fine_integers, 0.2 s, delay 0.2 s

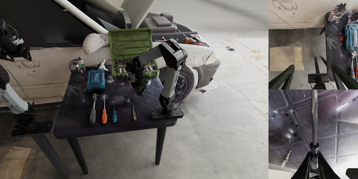R 179 -248 49, -4 -2 -100, 52 -85 0, 20. L 273 431 309, 43 -1 -90, -2 -100 0, 92. Camera -593 -101 730, 76 -11 -64, -14 -99 0
17881,-24849,4857,30148,8518,-717,2036,27299,43135,30922,30566,-346,6922,9220

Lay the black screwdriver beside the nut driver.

13056,-20380,6576,31057,5226,-127,0,27299,43136,30925,30562,-341,6951,9220
